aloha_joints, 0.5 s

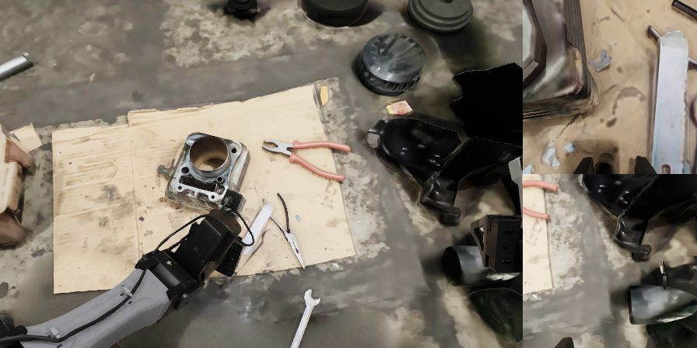R joints -34 71 83 -77 -19 -35, 249 -329 266, 51 6 -86, 9 -100 -2, 49. L joints -37 78 30 -8 -9 -14, 266 73 38, 54 -20 -82, -35 -94 0, 29. Camera 60 -12 821, 40 3 -91, 8 -100 0
[-0.640, 1.357, 0.524, -0.133, -0.153, -0.238, 0.32, -0.600, 1.238, 1.452, -1.345, -0.332, -0.610, 0.54]

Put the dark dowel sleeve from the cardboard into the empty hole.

[-0.617, 1.357, 0.521, -0.135, -0.152, -0.220, 0.33, -0.600, 1.238, 1.452, -1.345, -0.332, -0.610, 0.54]
